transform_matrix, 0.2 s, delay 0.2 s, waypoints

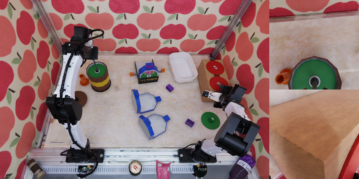R 339 -478 108, 70 -17 -69, 68 -16 72, 93. L 488 273 294, 63 -4 -77, -8 -100 0, 20. Camera -141 50 963, 51 -1 -86, 0 -100 1
right matrix: 0.236 0.675 0.699 0.339 0.972 -0.159 -0.174 -0.478 -0.006 0.720 -0.694 0.108; gripper: 0.093
left matrix: 0.772 -0.076 0.631 0.488 -0.062 -0.997 -0.045 0.273 0.633 -0.004 -0.774 0.294; gripper: 0.020

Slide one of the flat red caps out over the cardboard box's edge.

right matrix: 0.225 0.686 0.692 0.316 0.974 -0.154 -0.164 -0.470 -0.006 0.711 -0.703 0.095; gripper: 0.094
left matrix: 0.714 -0.076 0.696 0.461 -0.056 -0.997 -0.051 0.275 0.698 -0.003 -0.716 0.363; gripper: 0.000
